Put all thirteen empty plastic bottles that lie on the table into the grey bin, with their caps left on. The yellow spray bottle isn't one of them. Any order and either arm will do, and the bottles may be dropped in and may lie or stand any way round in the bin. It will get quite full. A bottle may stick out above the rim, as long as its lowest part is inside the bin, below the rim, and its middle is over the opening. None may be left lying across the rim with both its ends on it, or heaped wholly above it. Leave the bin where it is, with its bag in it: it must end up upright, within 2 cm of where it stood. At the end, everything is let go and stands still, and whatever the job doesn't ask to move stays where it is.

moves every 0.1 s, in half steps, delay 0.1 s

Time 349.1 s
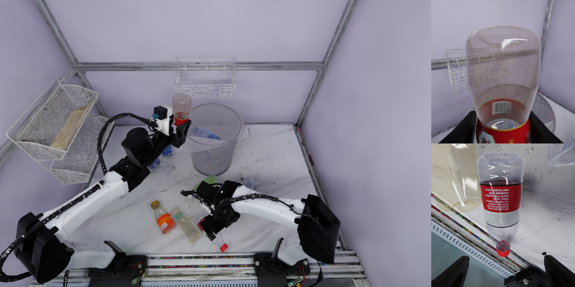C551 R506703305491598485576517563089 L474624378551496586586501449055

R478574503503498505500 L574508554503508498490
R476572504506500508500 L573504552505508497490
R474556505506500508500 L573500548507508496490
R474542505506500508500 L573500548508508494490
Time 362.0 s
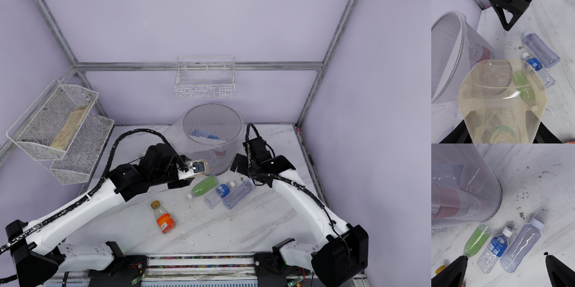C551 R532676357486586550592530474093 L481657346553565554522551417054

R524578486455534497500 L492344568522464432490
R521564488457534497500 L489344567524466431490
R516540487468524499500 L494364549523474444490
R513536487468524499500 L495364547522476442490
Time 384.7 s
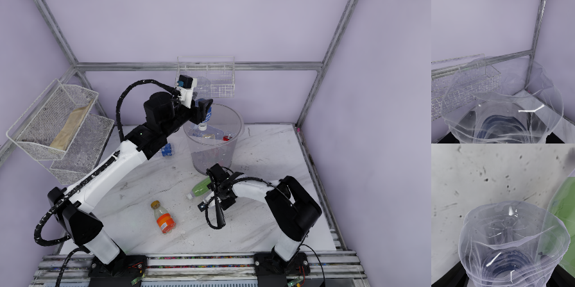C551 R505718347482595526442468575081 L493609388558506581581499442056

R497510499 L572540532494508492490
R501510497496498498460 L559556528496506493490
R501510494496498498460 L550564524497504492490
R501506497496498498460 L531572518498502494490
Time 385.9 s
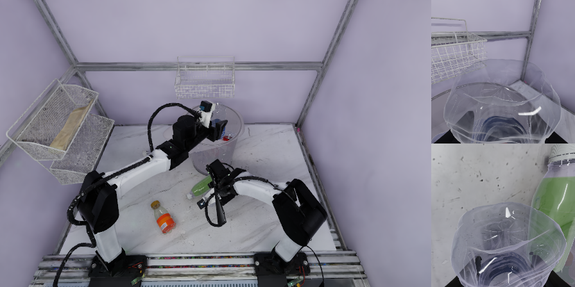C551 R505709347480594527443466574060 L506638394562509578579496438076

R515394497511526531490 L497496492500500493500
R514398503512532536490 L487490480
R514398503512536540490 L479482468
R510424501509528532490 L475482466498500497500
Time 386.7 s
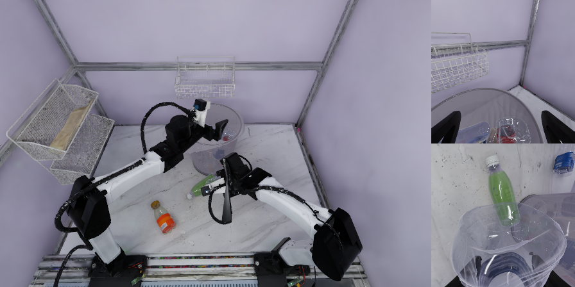C551 R509686347465583543472447580060 L502632389562505578579496438093

R513386520518538548490 L438530447493508536500
R513386523516538549490 L433542446494510542500
R512386526516538549490 L432556444493512548500
R513382530517538551490 L437574441489516553500
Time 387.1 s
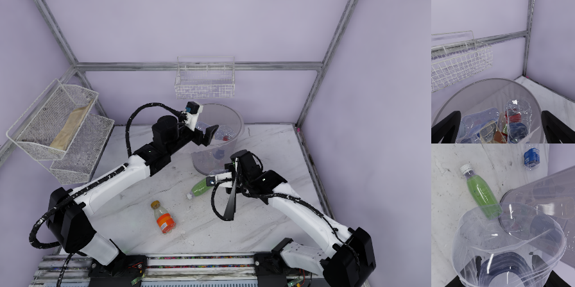C551 R513675349460574554496440580060 L493631382562513577577508437093

R513370534519538554490 L440584439489518555500
R515362541520540556490 L444590434488520558500
R516356542523538557490 L446596430488522558500
R516358545524538558490 L452598428488524558500
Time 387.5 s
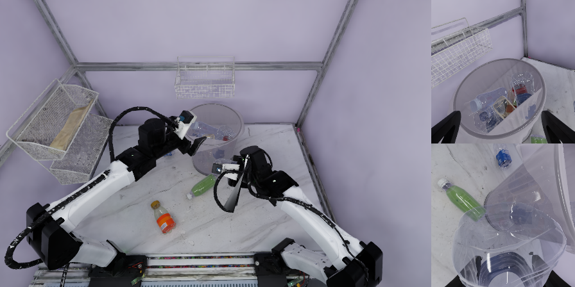C551 R517664353458565564522439576060 L483636374562529573569525432093

R518360548524536558490 L454600427488524558500
R521360553523536559490 L457602425487526557500
R522358555525536560490 L459606424487528557500
R523358557527532562490 L461606423486528555500
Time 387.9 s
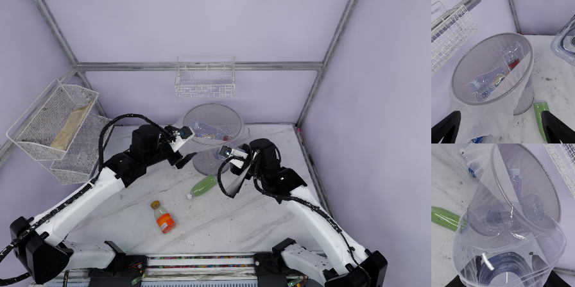C551 R521652359459553574548443567060 L477645364559545567553541426093

R523364557527530562490 L461606423483530554500
R525366560525530563490 L461604420483532554500
R524364558528528563490 L463604416482532553500
R525364555528526563490 L464606413481534551500
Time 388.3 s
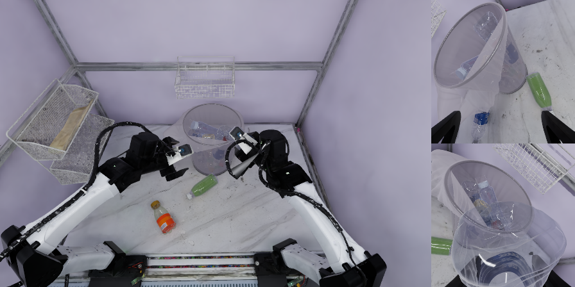C551 R526642368462541583570454555060 L471655355554560559532550419093

R527364552529524562490 L464606413480534549500
R527364547531522561490 L462604415480536549500
R529366543531522561490 L461604416480536549500
R527370537532520558490 L458602415479536548500
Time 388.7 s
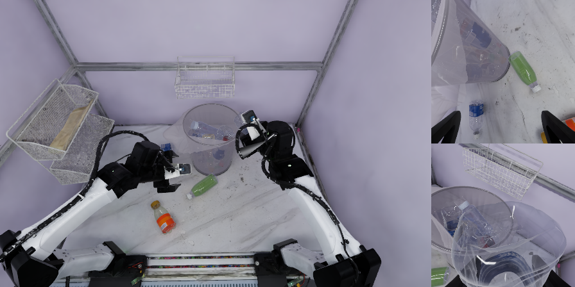C551 R531633376466529589586470542060 L467665345548574547507550414093

R528372532532518555490 L455602415479536548500
R527378526532516551490 L452600414478536546500
R526382521532516548490 L451600412476538547500
R518394512529510536490 L461580430479528538500
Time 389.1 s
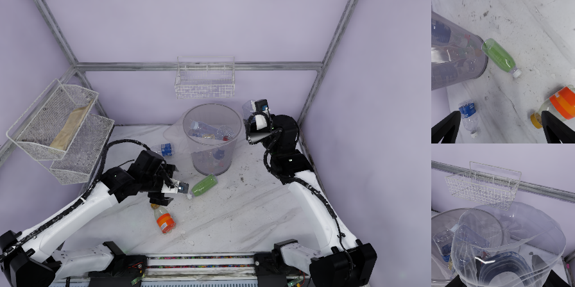C551 R535627382470519593594487533060 L463676336540585535482545412093

R513402506527508530490 L460576433480526535500
R513408501527508526490 L460572436479526533500
R511414498526506521490 L459570438479522533500
R509418496526506517490 L460566440478522532500
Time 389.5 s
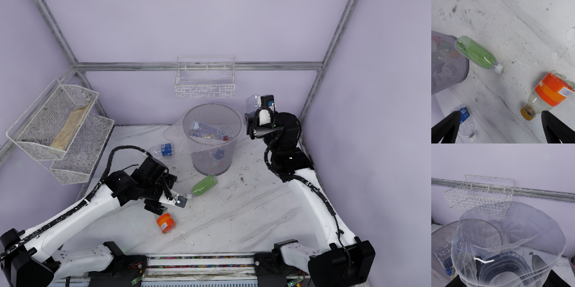C551 R536623384471514595595497530060 L460683330533591527464538415093

R509422496523506513490 L462562443479522530500
R509426496522506512490 L465560447478520529500
R509426496522506512490 L466558448478518529500
R508426494524506511490 L466554453479514526500
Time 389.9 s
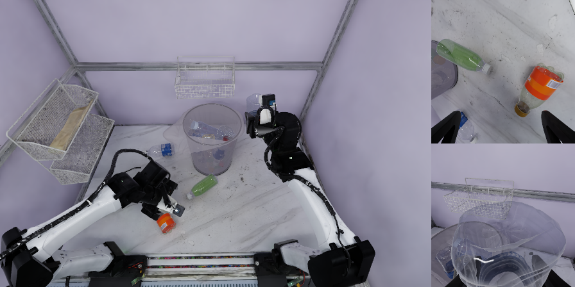C551 R536622384471513595596499529060 L458686326527594522452533418093

R508432494523504509490 L467554454479514526500
R506450494516502506490 L466552456478516529500
R503470493509502503490 L467552454477520530500
R503484493 L465550454477520530500
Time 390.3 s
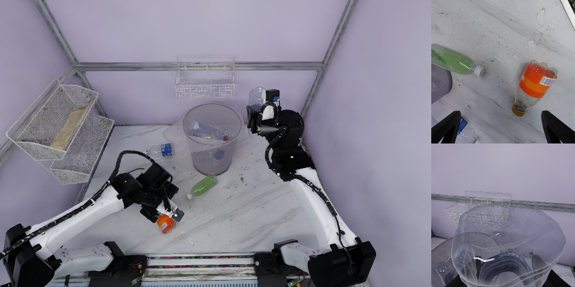C551 R537615385473504596596500527060 L457689324523596518444528422093

R501494494 L468540459479514526500
R499498496 L470532462483510521500
L473528467483504518500
R499504498 L475526469484502516500
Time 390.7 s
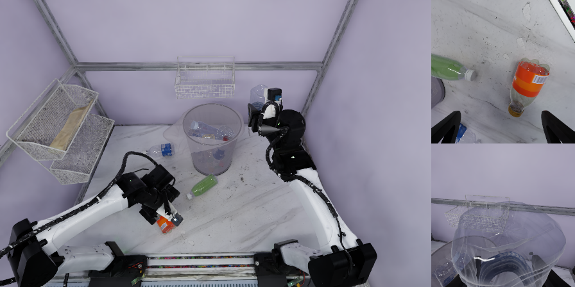C551 R537613384474502597597500526060 L456692322518597514437522425093

R499504498 L476526471483500514500
R499504498 L476526471484500513500
R500504500 L478522474486500512500
R500506500 L483518478489500509500
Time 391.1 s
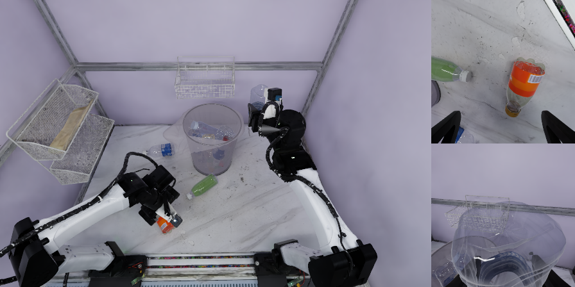C551 R537613384474502597597500526060 L455693320515598511436518425093

R498506501 L487514484492500506500
R498506501 L493508490
R500506500 L498504497
R500506500
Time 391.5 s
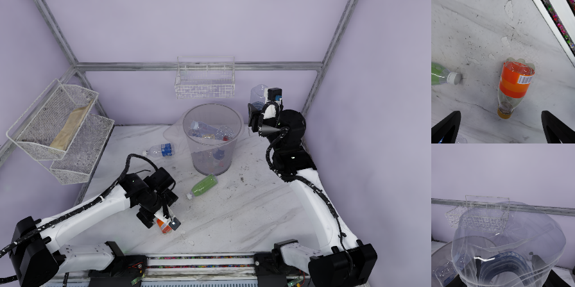C551 R537613384474502597597500526060 L453695318511599507435513425093

R498506501
R498504501
hold
hold
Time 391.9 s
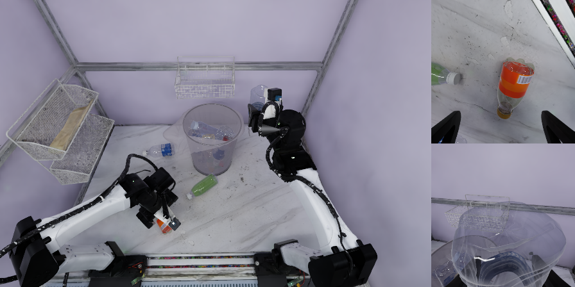C551 R537613384474502597597500526060 L453695318511599507435513425093

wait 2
R486500507501496502490 L498530497496508505500
R472500512499492503490 L494560492493518512500
R465500516499492503490 L492576491491522516500
R442500524501486504490 L490576492493530519500
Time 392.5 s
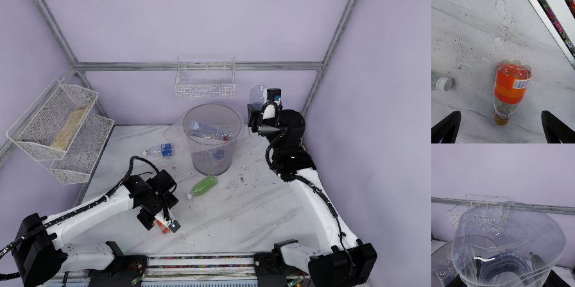C551 R536613384473503596596500527060 L452700316507600502432507427093

R426500530499484506490 L491570497496536519500
R414498533500482507490 L491572501500528514500
R411496533501482509490 L492574506502518511500
R412494527503482508490 L494560509505508504500
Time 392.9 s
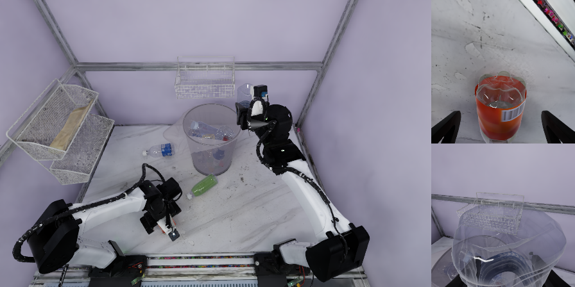C551 R525615388465505593594502535060 L450713314499600496422496437093

R413494524504484509490 L502544513508506502500
R413494522504484509490 L504524517509504499500
R412496520504484509490 L503512515507502500500
R413498517504484509490 L501506512506502501500
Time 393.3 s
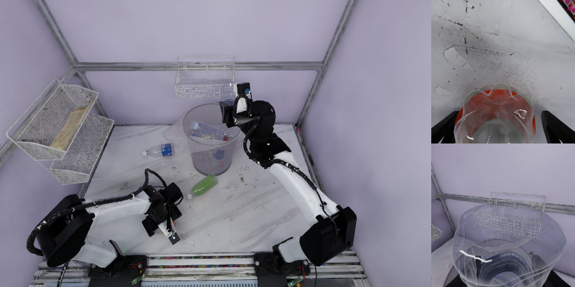C551 R511616391456505589590504544060 L450720314499600496421497439093

R412498515502484511490 L496504508
R410502512502484511490 L493504504503500505460
R410502509502484511490 L492502503502500506460
R416518508501486509490 L493500504503500505460
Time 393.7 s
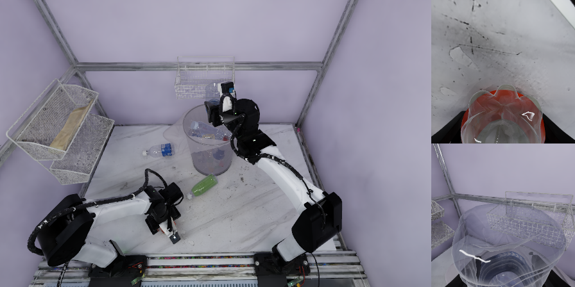C551 R497618393448505585585507552060 L451721315500600498421498439067

R422530506503488508490 L494498506502500503460
R444550506503492508490 L498482508504500502460
R461566507503494508490 L501466512506500501460
R482576505 L502438511504500502460
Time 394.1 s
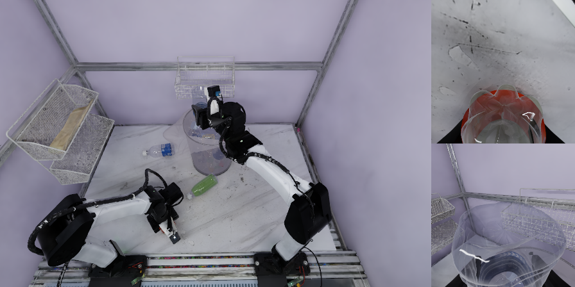C551 R487623393442504581581508558060 L450720315499600498421498439056

R489576505 L502412511
R491548504502500503535 L508398516511490491490
R491524504503500505535 L507398514515480483490
R493506500503500505529 L511406519519470478490
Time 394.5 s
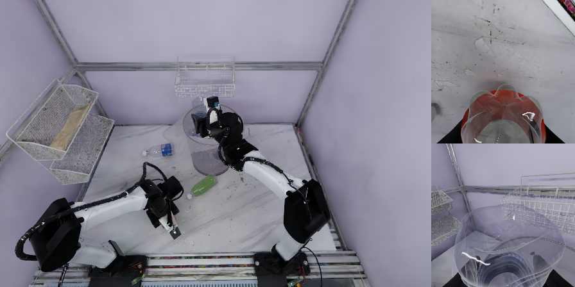C551 R486632393442504581581509558078 L452710318502600502421503439056

R494508499 L518410527520464472490
R503504486 L528412539522460468490
R513496472 L533412546523458463490
R523494456498498494487 L537408552524458460490
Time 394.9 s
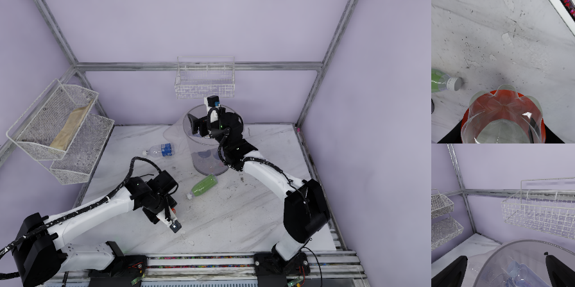C551 R486631393442502581581509558093 L454698321512599513431517430056

R529490440498494487487 L542404559526458456490
R533498430496490476493 L545400564528458452490
R533516427494488466500 L545396564530458451490
R534542425492484455500 L543392565529458450490
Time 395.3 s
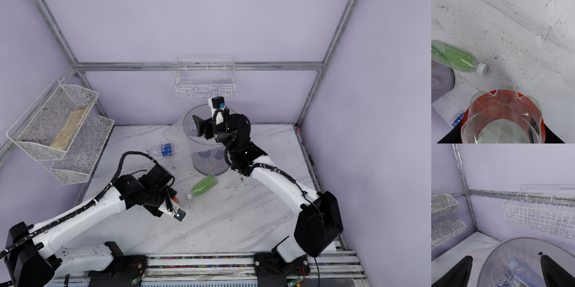C551 R491625385441503580580505559081 L458689327523594525448534422056

R533562423490482449500 L543386568529458447490
R534578425489478445500 L538380571528458445490
R536582423488476443500 L535376570529458442490
R534588425489474440500 L532370570528458441490
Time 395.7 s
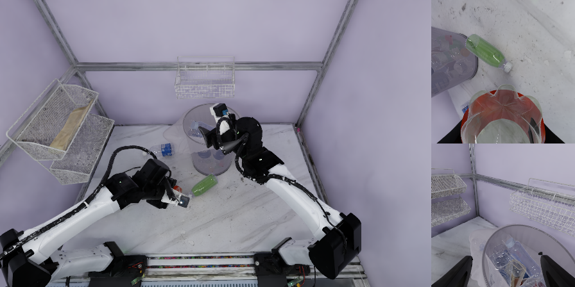C551 R497626373436516576575490565081 L462679334533586538469548418056

R532592421489472440500 L533364567528460441490
R529600421490470442500 L530360567527460439490
R529606421490470442500 L527356566527462436490
R525610426490468442500 L523354567526462435490
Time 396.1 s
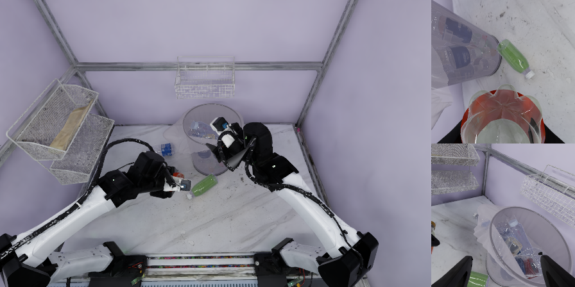C551 R502633362434532568562473573081 L466668341541576550494557418056

R522610428491466443500 L522350565525462433490
R514616435491466443500 L520344563524464431490
R508620437491466443500 L520342563524466428490
R499624445491464443500 L518344563523466430490
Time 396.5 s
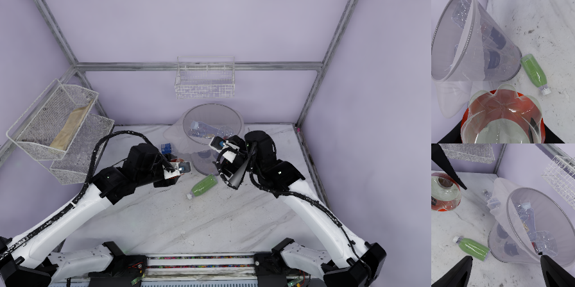C551 R505644353436549559543460581081 L468656348547563561521559422056

R492624452494464444500 L518346563520468429490
R488626467494466444500 L518346563520472429490
R486632478493468442500 L513346563519472427490
R482632488491470443500 L512346562519474427490
